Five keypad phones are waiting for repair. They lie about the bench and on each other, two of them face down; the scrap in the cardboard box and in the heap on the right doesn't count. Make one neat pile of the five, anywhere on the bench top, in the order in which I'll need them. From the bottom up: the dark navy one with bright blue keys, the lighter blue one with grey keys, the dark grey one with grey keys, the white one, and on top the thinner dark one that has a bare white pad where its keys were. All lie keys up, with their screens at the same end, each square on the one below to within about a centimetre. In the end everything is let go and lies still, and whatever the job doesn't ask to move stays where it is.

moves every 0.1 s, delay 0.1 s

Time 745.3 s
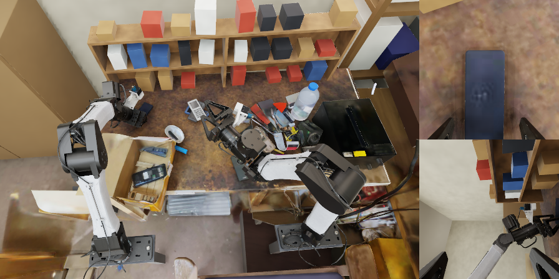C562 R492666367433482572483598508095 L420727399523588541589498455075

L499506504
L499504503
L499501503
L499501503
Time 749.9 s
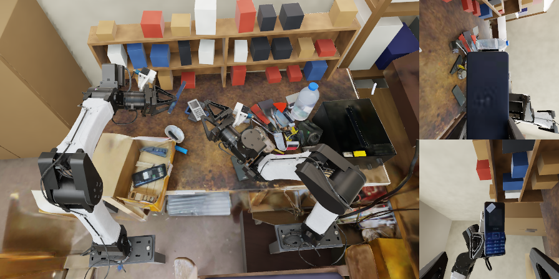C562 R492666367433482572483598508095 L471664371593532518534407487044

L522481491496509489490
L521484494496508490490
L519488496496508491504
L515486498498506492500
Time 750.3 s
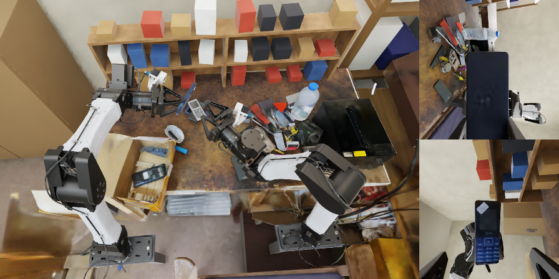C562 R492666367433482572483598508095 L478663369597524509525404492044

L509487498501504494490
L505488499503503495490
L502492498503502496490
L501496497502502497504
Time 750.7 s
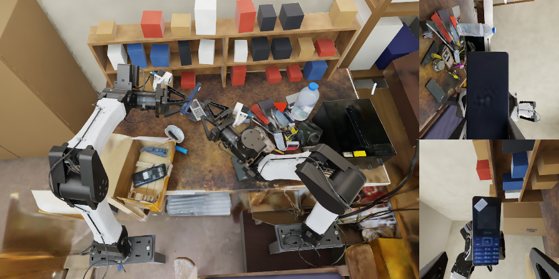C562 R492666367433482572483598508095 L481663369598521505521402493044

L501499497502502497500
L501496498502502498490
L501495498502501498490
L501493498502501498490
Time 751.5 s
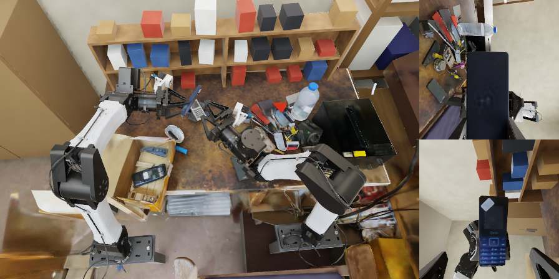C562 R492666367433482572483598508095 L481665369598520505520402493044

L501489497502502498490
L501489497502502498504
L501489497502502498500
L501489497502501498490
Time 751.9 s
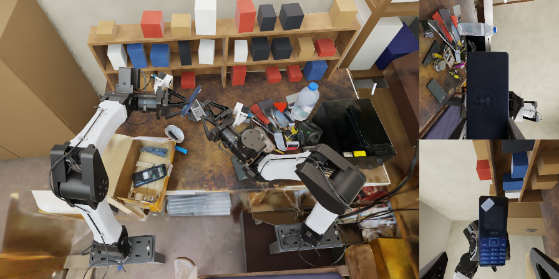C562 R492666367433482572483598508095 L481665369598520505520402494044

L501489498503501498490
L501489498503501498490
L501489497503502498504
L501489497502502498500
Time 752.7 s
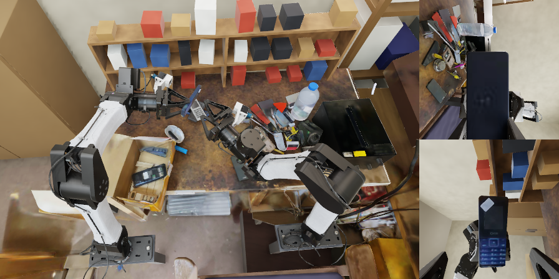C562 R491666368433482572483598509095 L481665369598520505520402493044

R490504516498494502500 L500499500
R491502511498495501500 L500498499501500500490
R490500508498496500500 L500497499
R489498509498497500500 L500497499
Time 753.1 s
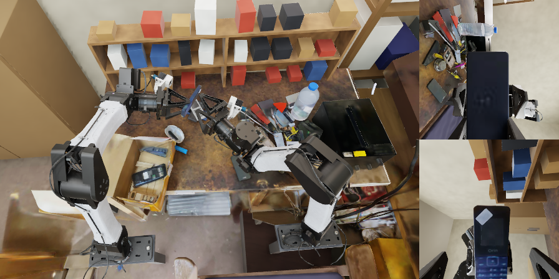C562 R487666374431481570481598508095 L481666369598520505520402494044

R491501509498498499500 L500496500501500500504
R494506506497498499500 L500495500
R495508506497498498500 L500495500501500500490
R494507506497498499500 L500495500
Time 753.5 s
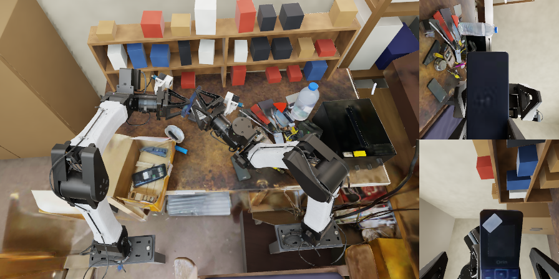C562 R485664376431480569480598508095 L481666369598520505520402494044

R493504507497498499500 L500495500
R493503508497498499500 L500495500502500500504
R495505505497498499500 L500495500
R497506504497498499500 L500495500501500500490
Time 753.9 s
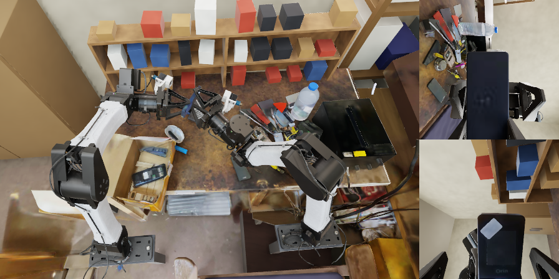C562 R483664377431480569479598508095 L481666369598520505520402494044

R498508502497498498500 L500495500
R499507502497498499500 L500495500502500500504
R499506502498498499500 L500495500
R499505502 L500495500502500500490
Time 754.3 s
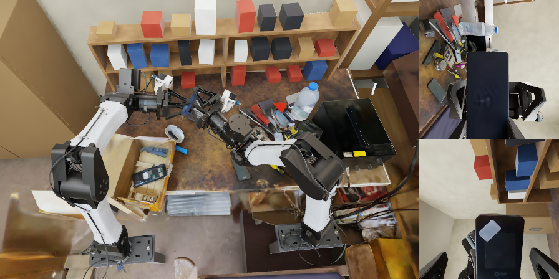C562 R483664378431480569480598507095 L481666369598520505520402494044

R499505502 L500495500
R499504502 L500495500
R500503502 L500495500501500500504
R500504502 L500495500
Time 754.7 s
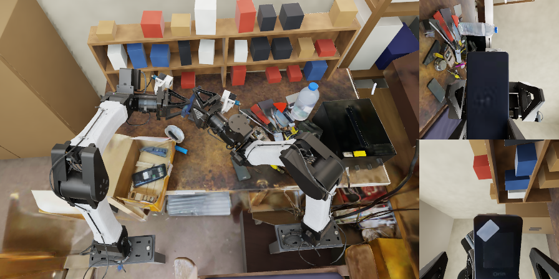C562 R482665378430481569480598507095 L481666369598520505520402494044

R500504502 L500495500501500500490
R500504502 L500495500
R500503502 L500495500
R500503502 L500495500501500500504
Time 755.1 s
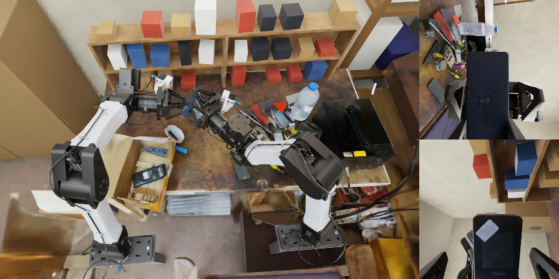C562 R482665378430481569480598507095 L481666369598520505520402494044

R501503502 L500495500
R501503502 L500495500501500500490
R501503502 L500496500
R501503502 L500496500
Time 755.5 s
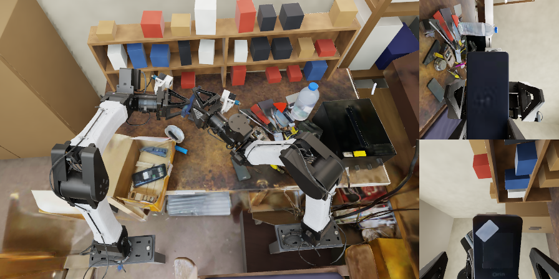C562 R482665378430481569480598507095 L481666369598520505520402495044

R501503502 L500497500501500500504
R500503501 L500497500
R500502500 L500497500501500500490
L500497500
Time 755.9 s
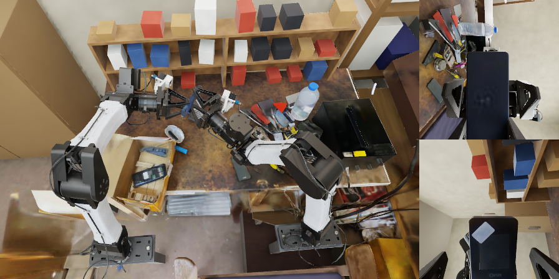C562 R482665378430482569480598506095 L481666369598520505520402494044

L500498499
L500498499501500500504
L500498499
L500498499501500500490
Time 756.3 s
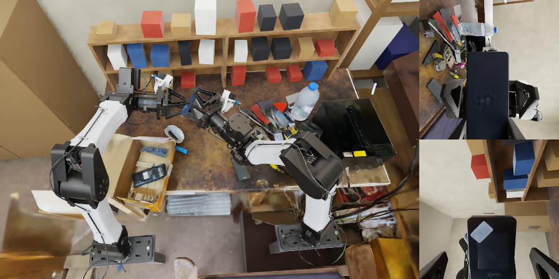C562 R482665378429482569480598506095 L481666369598520505520402494044

L500498499
L500498500
L500498499501500500504
R501502500
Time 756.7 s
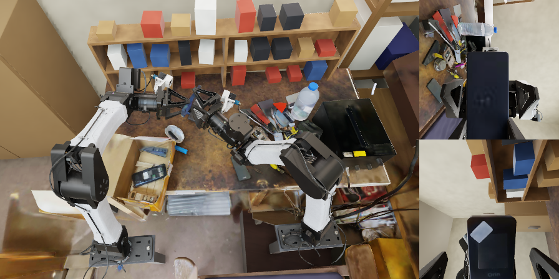C562 R482665378429482568480598506095 L481666369598520505520402494044

R502503501 L500498499501500500490
R502503501
R501502500
R501503500 L500498499501500500504
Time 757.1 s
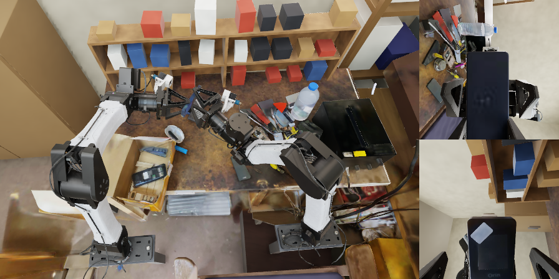C562 R483665378429482568480598506095 L481666369598520505520402494044

R501502499
R500502499 L500498500501500500490
R501503499
R501503499 L500498500501500500504
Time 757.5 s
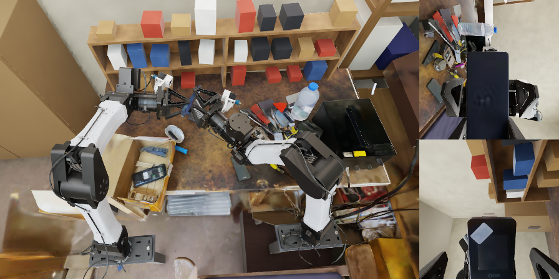C562 R483665378429482568480598506095 L481666369598520505520402494044

R501502499
R500503499 L500498500501500500490
R500503499
R501503499
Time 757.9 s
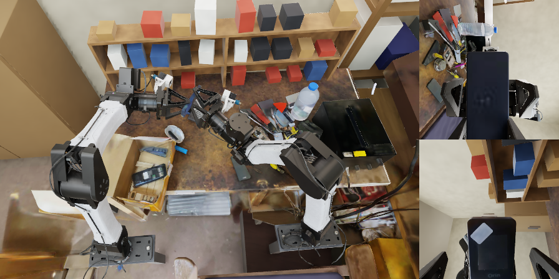C562 R483665378429482568480598506095 L481666369598520505520402494044

R501502499 L500499500501500500504
R500503499
R501503499 L500499500501500500490
R501502499
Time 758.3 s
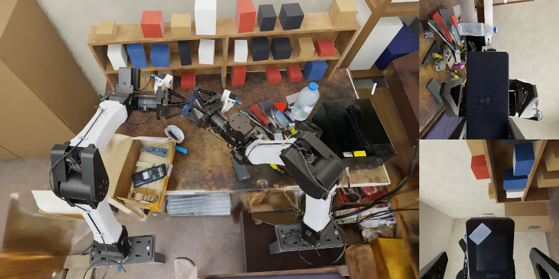C562 R483665378429482568480598506095 L481665369598520505520402494044

R501502499
R501502499500500500460 L500500500500500500504
R500502499500500500460
R501503499500500500461 L500500500500500500490
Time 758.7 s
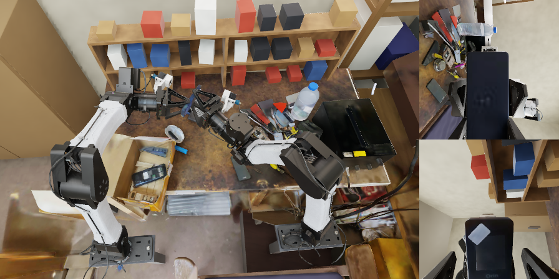C562 R483665378429482568480598506076 L481665369598520505520402493044

R501503499500500500481
R501502499500500500490
R501502499500500500492 L500501500500500500504
R501502499500500500492
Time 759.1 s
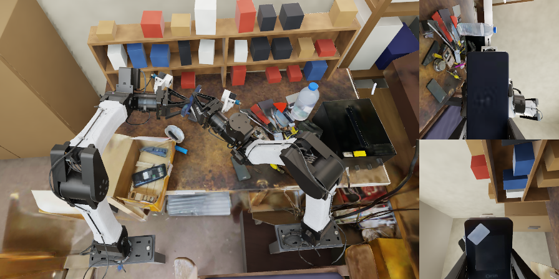C562 R483666378429482568480598506045 L481665369598520505520402493044

R501502499500500500492 L500501500500500500490
R501502499 L500501500500500500540
R501502499 L500501500500500500540
L500501500500500500526
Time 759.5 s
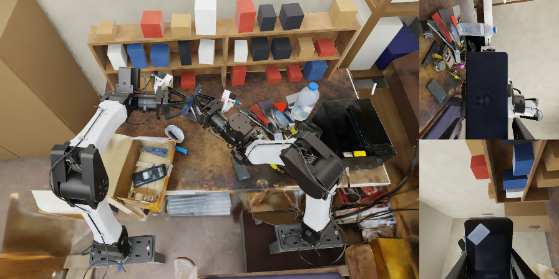C562 R483666378429482568481598505045 L481665369598520505520402493070

hold
L500502500
R500498500 L500502500
R500498500 L500502500
R500498500 L500502500
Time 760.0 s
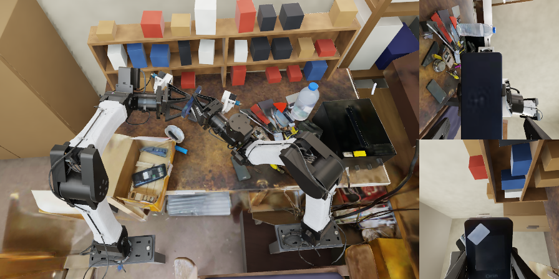C562 R483667378429483569481598505045 L481665369598519505520402492084

R507499494501501499490 L489500499
R514501487501501497490 L477497498
R516501485504501491490 L464494500499497503500
R516489486508501486490 L454495503499493505500
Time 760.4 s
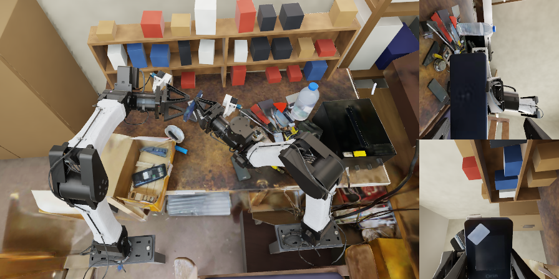C562 R485672376429488569485599502045 L479663368598520506521403489084

R511479490510501488490 L462504502496493505500
R509483492510501484490 L468513510495492509500
R507495492509501479490 L471513520496491514500
R507503493508500474490 L471514534499490518494
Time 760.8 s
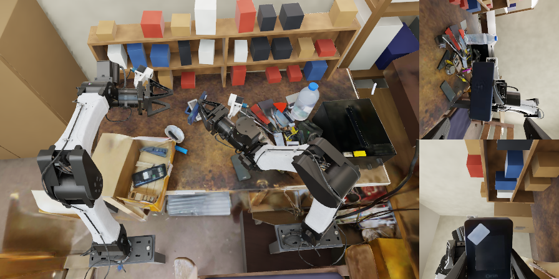C562 R488668373428491569497600509045 L467659371596525514527405487084

R507504493509499472490 L471521540498490521494
R505502495507499478490 L476527530495491516500
R504501496507498479490 L480535530493492517500
R503500496508498479490 L481538531493493518500
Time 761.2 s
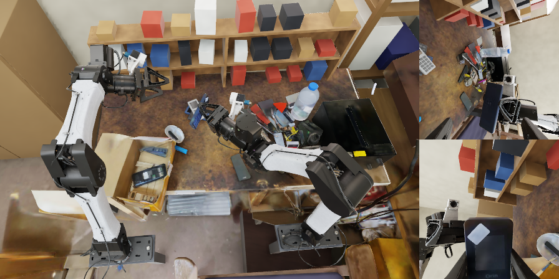C562 R490671371427505568520597514045 L462658382589539523544412483079

R502493498508498482490 L482533531495494516500
R502487498509497483490 L484539529495495516495
R502485499509496483490 L485546527495495517500
R502485498509496484490 L486546528496495516500
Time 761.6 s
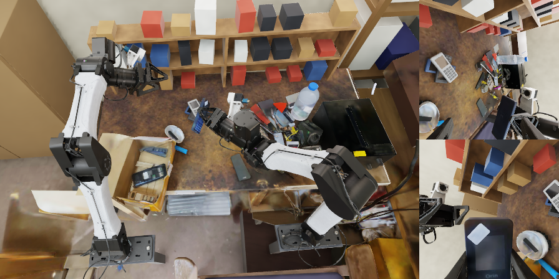C562 R490675371427517566537591518045 L458664392581551529557420483075

R502487498509496484490 L489553525495496516500
R501488498509495483490 L492557521496497515500
R501488498509495483490 L493557520496497514500
R502488498509493481490 L493558516497498512500
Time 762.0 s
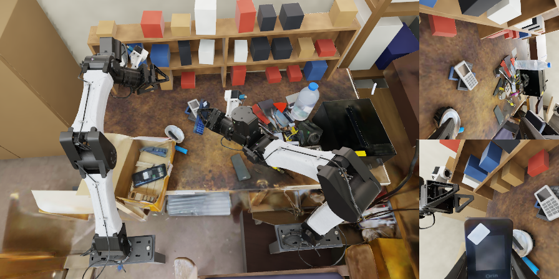C562 R491676370428527564551583523045 L456674399572562532568429484074

R502489498510492479490 L493561513497498510500
R502490498510490477490 L494558509497498507500
R502491497511489476490 L495548508498498506500
R502495497510487475490 L496532509500498504500
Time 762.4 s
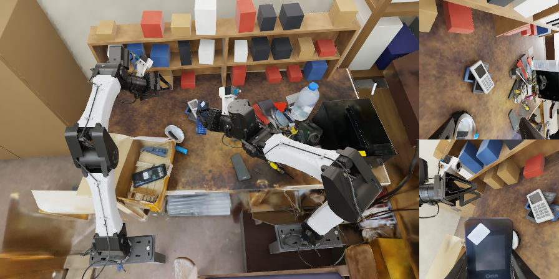C562 R490677371429536561563571531045 L455686401567568531574434486074

R503500497509486475490 L497522508501499504500
R502504497508485474490 L497517506
R501510497507485474490 L497517503
R501515496506484474490 L498516501497499501500
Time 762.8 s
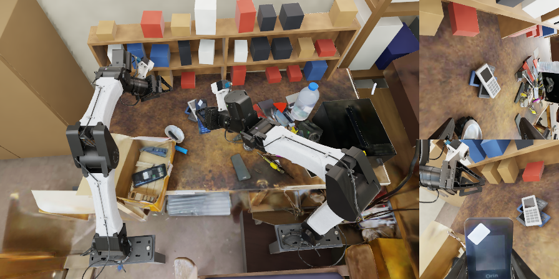C562 R490676371432548555573550546045 L455691403564569533576437484074

R502515496505483474490 L498517500497499501500
R502514496505481475490 L498517500497499501500
R502512497505481476490 L498517499496499501500
R502513496505480477490 L498514500497499501500
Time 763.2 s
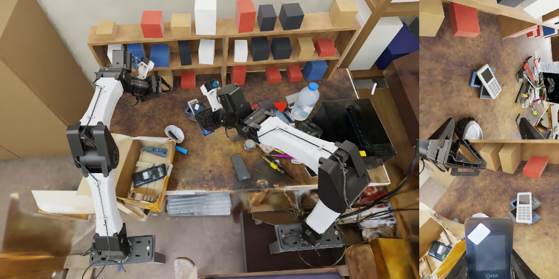C562 R489680371437562547574531560045 L455691403564569534576437484074

R502515495504479477490 L498513500497499501500
R502516495503478478490 L498514500497499501500
R503517495502477478490 L498514500497499501500
R503518494502476479490 L498514500497499501500
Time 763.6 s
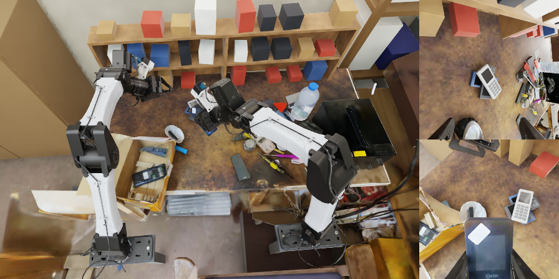C562 R488684372442572539567515572045 L455691403564569534576437484074

R503520493501476480490 L498514499496499501500
R503522492500475481490 L498514499496499501500
R504523492499474482490 L498514499496499501500
R505526492498474483490 L498514499496499501500
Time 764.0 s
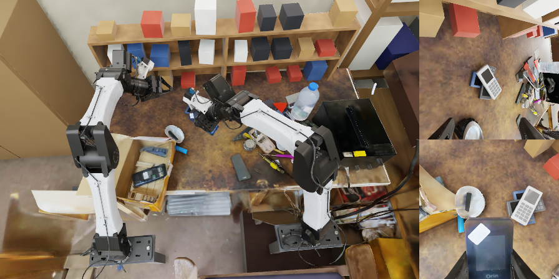C562 R487691373449581529552503585045 L455691403564569534576437484074

R505527491498473484490 L498514499496499501500
R505531490497473484490 L498514499496499501500
R504534489496472485490 L498514499496499501500
R504538489495473487490 L499513499496499501500
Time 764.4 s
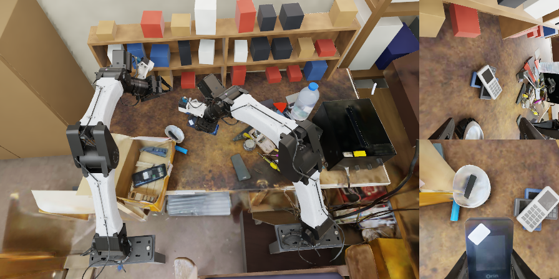C562 R486700374456588517530496595045 L455691403564569534576437484074

R506541488495474488490 L499512499497499500500
R507534488495478491490 L499510498497500500500
R506528489495484493490 L500509498
R505520490496488496490 L500508499
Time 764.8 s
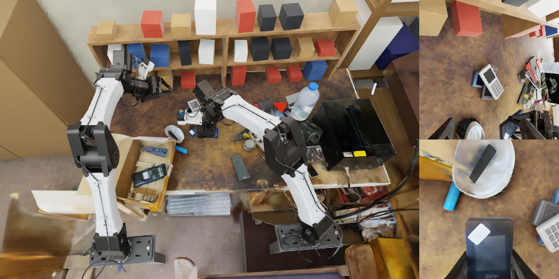C562 R486716373465594504505497600045 L454693403563570534577438485074

R503515491496491498490 L500509499
R503513492496493498490 L500509499
R503514492496495498490 L500508499
R504512492496496498490 L500508499
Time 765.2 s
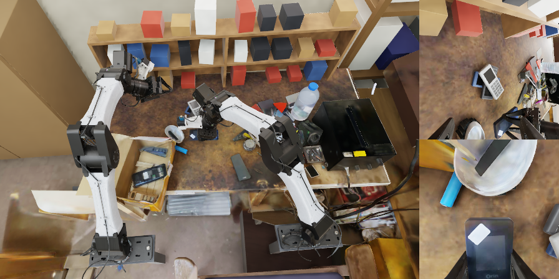C562 R486720373466594502498497600045 L454693403563570534577438485074

R504511491496497498490 L500508499
R505511491495497498490 L500508499
R506513490495497497490 L500508499
R506515489494497497490 L500508499
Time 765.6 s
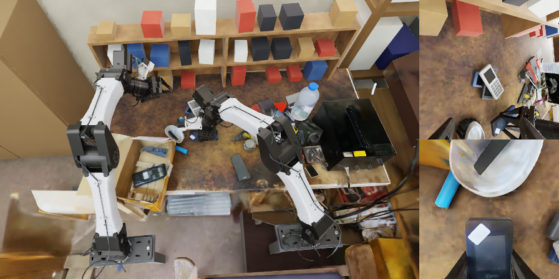C562 R486723373466594502496496600045 L454693403563570534577438485074

R506514489494497497490 L500507499
R506511489494498497490 L500503499
R506508489495498497490
R506505489495498498490
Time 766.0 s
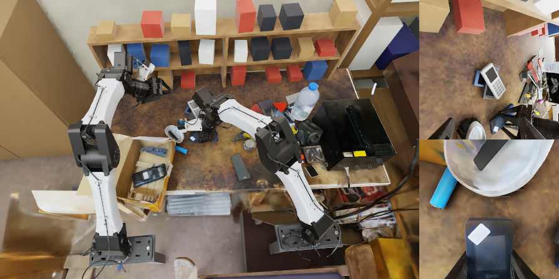C562 R486726373467594501494497600045 L454695403563570532577437486074

R506505489495498498490
R506504489495498498490
R506503489495499498490
R506503489495499498490
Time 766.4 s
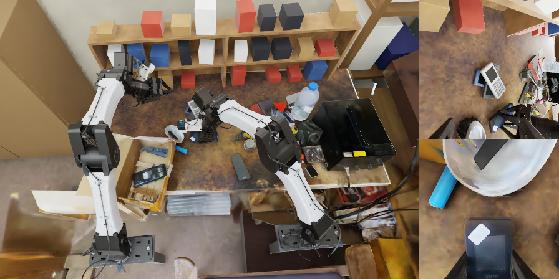C562 R486726373467594501494497600045 L454695403563570532577437486074

R506502489494499497490
R506501490495499498490
R506501490495499498490
R505501490495499498490
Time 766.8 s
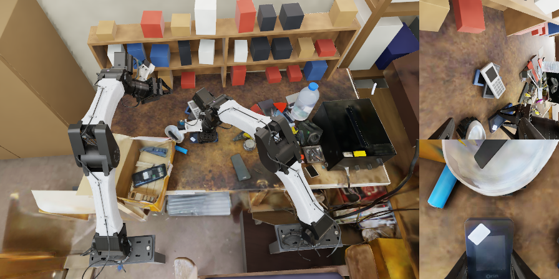C562 R486727373467594501494497600045 L454695403563571532577437486074

R506501490495499498490
R506501490495499498490
R506501490495499498490
R506501490495499498490
R505504491495499498490
R505507493496498498490
R504509495497498498490
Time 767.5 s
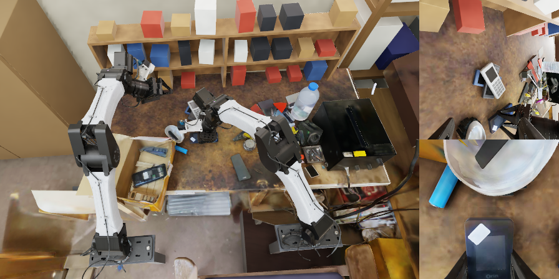C562 R486727373466594500494497600045 L454695403563570532577437486074

R503511496497498498490
R503511496497499498490
R502509497
R501505497
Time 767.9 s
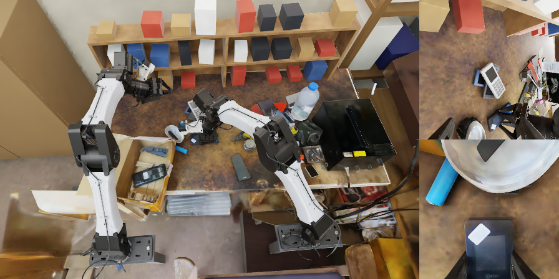C562 R486729373467594499493499600045 L454695403563570532577437486074

R501505497
R502505497498499499523
R502505497498499499523
R502505497498499499516
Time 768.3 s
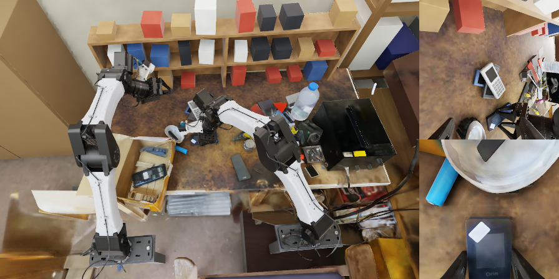C562 R486729373467594499492499600059 L454695403563570532577437486074

R502505497
R502505497
R502505497
R503491497
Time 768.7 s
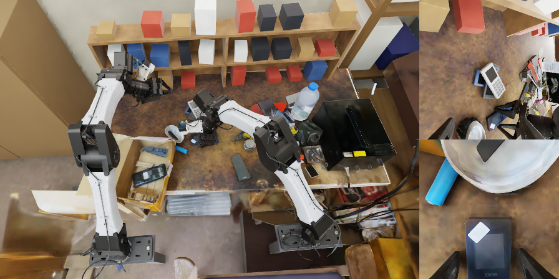C562 R486729373467594499492499600067 L454695403563570532577437486074

R504478497
R504458502500507498500
R503441508503515499500
R503439514504522500500
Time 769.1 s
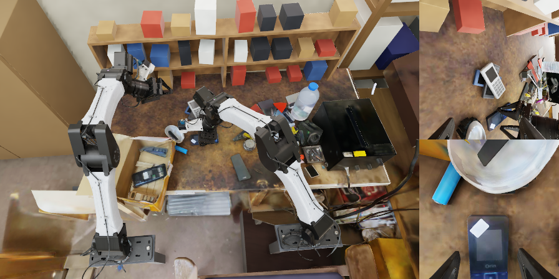C562 R486725373467594498494500600067 L454695403563570532577437486074

R503439519506527500500
R502445524507529501500
R501453526507530501500
R502461526507531502500
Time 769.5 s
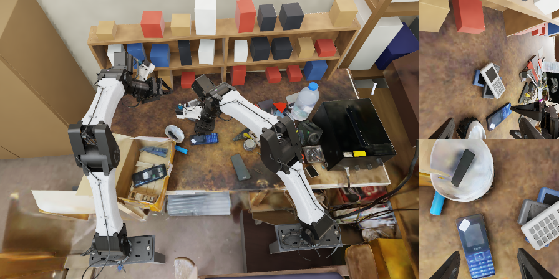C562 R485712380467594509516496599067 L454695403563570532577437486074

R501467527507531503500
R501475528507531505506
R498476532508531507506
R496480533509531508500
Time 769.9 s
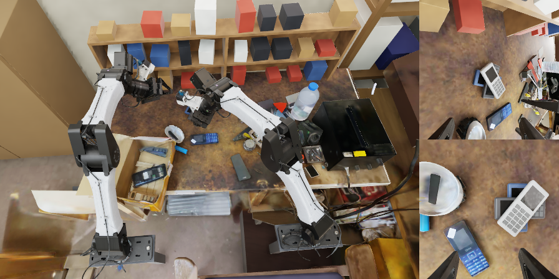C562 R486706386469593522542493590071 L454695403563570532577437486074

R494481535509531509500
R493488535509531510500
R494494535509531511500
R495502533508531512500
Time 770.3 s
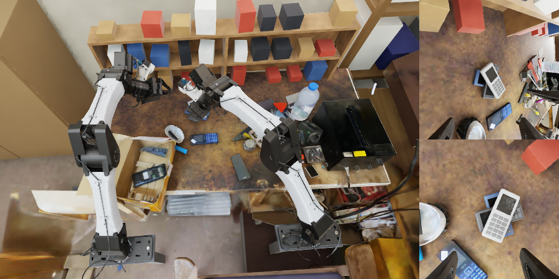C562 R485702394469588535565493576072 L454695403563570532577437486074

R495507531508529512500
R496507524506523509500
R496509519506517507500
R497509514506513506500
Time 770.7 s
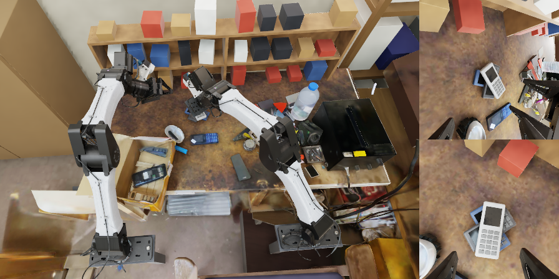C562 R485705401470584546581497558072 L454695403563570532577437486074

R497510511505511504500
R497506510505510504500
R496497510506508504500
R497500508506507503500
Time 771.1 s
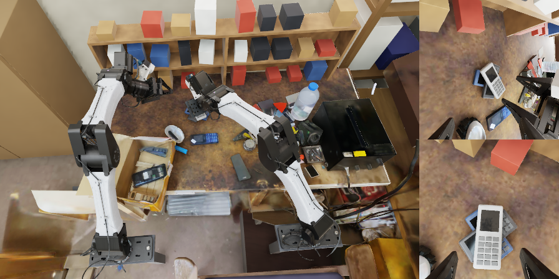C562 R485709403471582549586499552072 L454695403563570532577437486074

R497502506505506502500
R497501507505506502500
R496499507505506502500
R497501506505506502500
